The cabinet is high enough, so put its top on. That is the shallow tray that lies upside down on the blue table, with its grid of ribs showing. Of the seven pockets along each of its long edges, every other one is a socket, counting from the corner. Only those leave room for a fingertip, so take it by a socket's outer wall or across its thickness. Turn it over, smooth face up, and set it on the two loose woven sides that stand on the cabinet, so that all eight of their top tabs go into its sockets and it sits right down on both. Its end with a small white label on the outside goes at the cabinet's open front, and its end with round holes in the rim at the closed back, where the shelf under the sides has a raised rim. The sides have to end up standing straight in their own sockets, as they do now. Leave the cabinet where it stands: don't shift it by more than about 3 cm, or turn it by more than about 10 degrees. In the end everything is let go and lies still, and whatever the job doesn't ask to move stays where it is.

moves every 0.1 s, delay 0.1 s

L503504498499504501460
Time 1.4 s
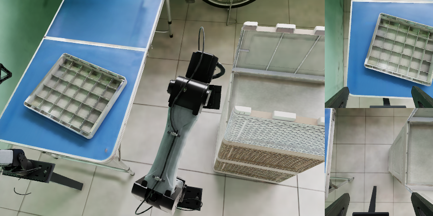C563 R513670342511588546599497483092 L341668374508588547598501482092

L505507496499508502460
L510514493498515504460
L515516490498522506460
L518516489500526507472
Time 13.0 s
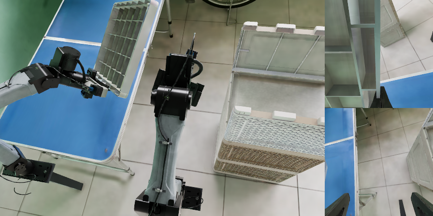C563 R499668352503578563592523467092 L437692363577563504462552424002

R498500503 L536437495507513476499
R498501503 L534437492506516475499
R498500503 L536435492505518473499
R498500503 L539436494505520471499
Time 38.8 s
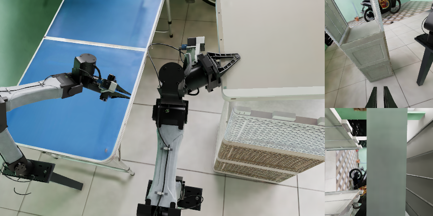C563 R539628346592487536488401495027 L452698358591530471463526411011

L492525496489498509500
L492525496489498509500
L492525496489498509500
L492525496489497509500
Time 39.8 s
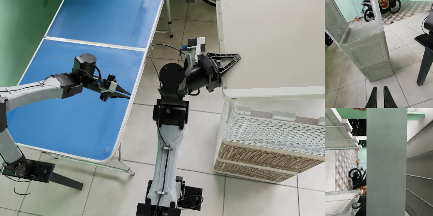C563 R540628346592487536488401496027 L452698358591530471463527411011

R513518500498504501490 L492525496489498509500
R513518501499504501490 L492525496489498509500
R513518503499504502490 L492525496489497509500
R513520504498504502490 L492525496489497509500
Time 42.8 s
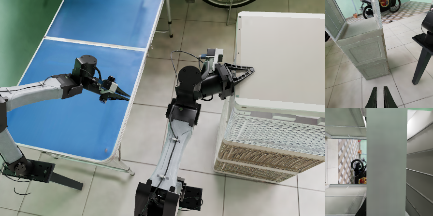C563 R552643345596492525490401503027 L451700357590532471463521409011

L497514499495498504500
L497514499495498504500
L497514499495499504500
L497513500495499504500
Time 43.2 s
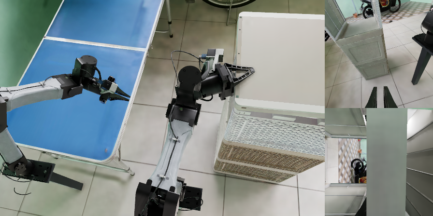C563 R552643345597492525491400503027 L451701357590532471463520409011

L497513500496499504500
L497513500496499504500
L497513500495499504500
L497513500495499504500
L497513499495499504500
R502501501500501499490 L497513499495499504500
R503503501 L497513499495499504500
R505507503499502500490 L497513499496499504500
R505512504497502500490 L497513499496499504500
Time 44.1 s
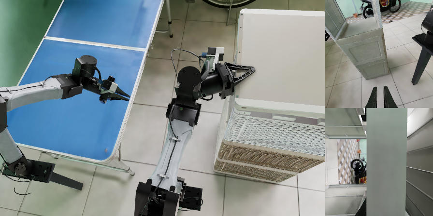C563 R552642344597490524490401500027 L450701357590532471463520409011

R506514504497503500490 L498512499496499504500
R506513503497502500490 L498512499496499504500
R506511502496502500490 L498512499496499504500
R504510501495501500490 L498511500496499503500
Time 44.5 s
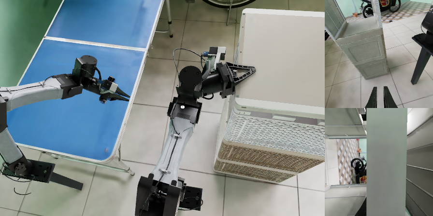C563 R553644345597489522489401498027 L450701357590532471463519409011

R503508501495501500490 L498511500497499503500
R502507501496500500490 L498511500497499503500
R502507501496500500490 L498511500497499503500
R502507502496500500490 L498511500497499503500
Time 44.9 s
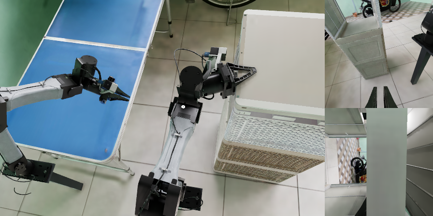C563 R554644345597489521489401499027 L450701357590532470463519409011

R502507502496500500490 L498511500497499503500
R502507502496500500490 L498510500497499503500
R502507502496500500490 L499509500497499503500
R502507502496500501490 L500508500498499502500
R502506502497500501490 L500507501
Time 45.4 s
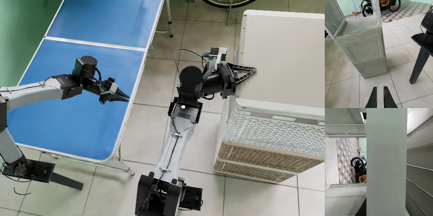C563 R554645345597489521489401500027 L450702357590533470463517409011

R501504501 L500507501
R501503501 L500506501
R501503501 L500506501
R501502501 L500506501
R500503501 L501505501
R500503501 L501505501
R500503501 L501505501
R500503501 L501505502
R500503501 L501505501
R500503501 L501505501
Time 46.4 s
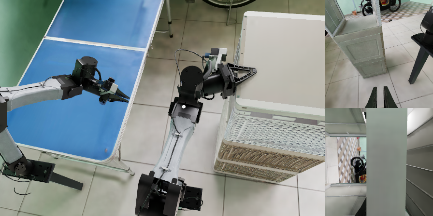C563 R554645345597490521490401501027 L450703356589533470463516408011

R500502501 L501505501
L501504501
L501504501
L501504501
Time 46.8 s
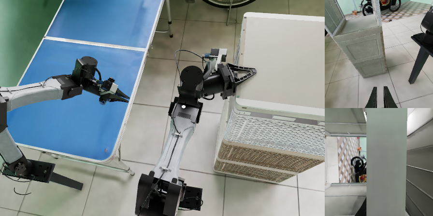C563 R554646345597490521490401502027 L450703357589533470464516408011

R502503501 L501504501
R503506501499500500490 L501504501
R503509501 L501503501
R502509501 L500502501
R501505501
R500503501
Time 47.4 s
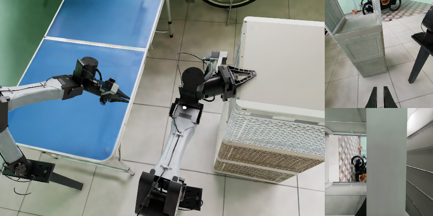C563 R555649345598492520491401504027 L450704357589534470464515408011

R500504500
R500504500
R500502501
hold
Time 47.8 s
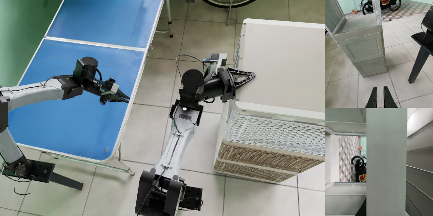C563 R555651345598492520491401504027 L450704357589534471464515408011

hold
hold
hold
hold
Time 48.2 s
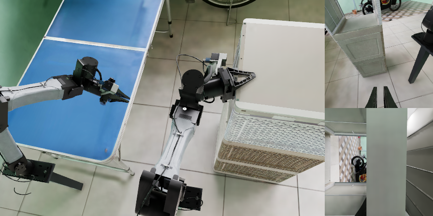C563 R555651345598491520490401504027 L450704357589534471464515408011

hold
hold
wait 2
R500502500
R500505500
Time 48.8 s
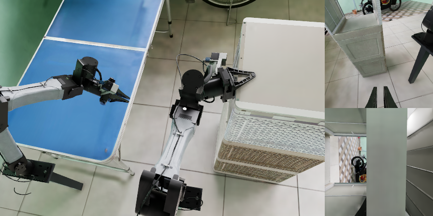C563 R555651346597491521490401503027 L450704357589534471464515408011

R500506501
R500507501
R500505501499499500540
R500503500500499500540
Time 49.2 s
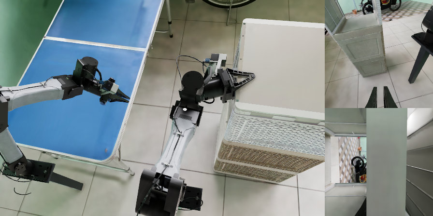C563 R555652346597490521490401502031 L450704357589534471464515408011

R500503500499500500540
R501507499497501501528
R501508498496502502521
R501509498495502502508
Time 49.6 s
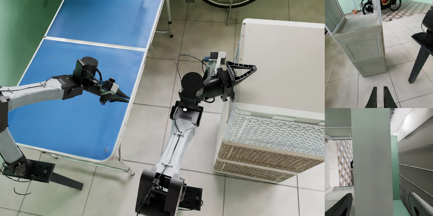C563 R554650346597488523488401498088 L450704357589534471464515408011

R502509497496502502500
R502509497496502502500
R501509497496503502500
R498514498496502502500
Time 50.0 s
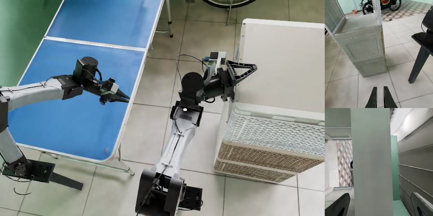C563 R555650346597488523488401498092 L450704357589534471464515408011

R496519498495502502500
R484520501495500502500
R473520503494498503500
R463514505494497502500
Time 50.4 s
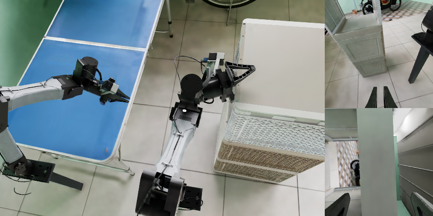C563 R552652347596487525488401497092 L450704357589534471464515408011

R463510502495498502500
R468511500494500502500
R474512498493501502500
R479511497493502502500
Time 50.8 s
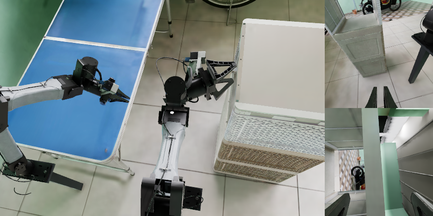C563 R540650351594487533488401495092 L450704357589534471464515408011

R483511497493502502500
R486510497494502502500
R488509497494502501500
R492509496494503501500
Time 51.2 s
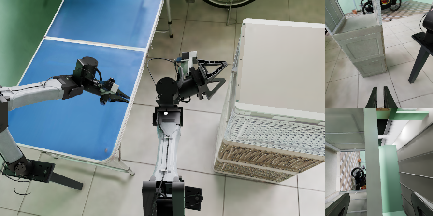C563 R535650351593488535488401496092 L450704357589534471464515408011

R491507497494503501500
R488504498494502501500
R490504498495502501500
R494504497496502501500
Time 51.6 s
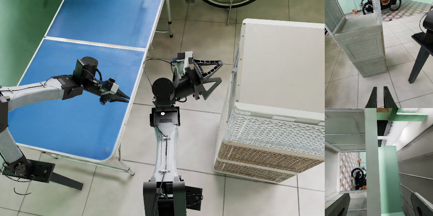C563 R532650352592488536488401497092 L450704357589534471464515408011

R498504496496503501500
R498504497497503501500
R498504497497503501500
R498504497496503501500
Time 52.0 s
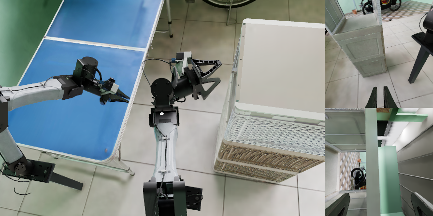C563 R531650352593488536488401497092 L450704357589534471464515408011

R497505498496502501500
R497505498496502501500
R497505498496502501500
R498505498496502501500
R498505498496502501500
R498505498496503501500
R498505497496503501500
R498505497496503501500
R498505498496502501500
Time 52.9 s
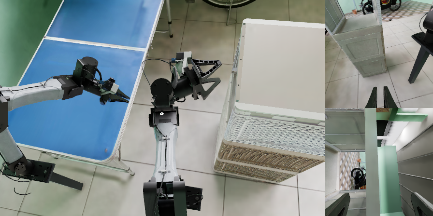C563 R531650352593488536488401497092 L450704357589534471464515408011

R498505498496502501500
R498505498497502502500
R498505498497503502500
R498504497497503502500
R498503497498502501500
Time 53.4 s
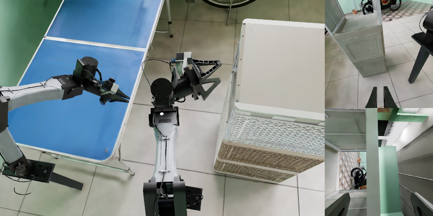C563 R531650352593488536488401499092 L450704357589534471464515408011

R498503498498502501500
R498503498498502501500
R498504498497502501500
R498504498497502501500
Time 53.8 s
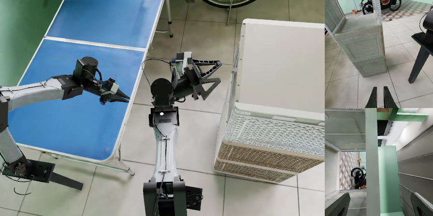C563 R531650351593488536488401498092 L450704357589534471464515408011

R498505498497503502500
R498504498497503501500
R498504498497502501500
R498505498497502501500
R498505498496502501500
R498506498496503502500
R498506498496502502500
R498505498497502501500
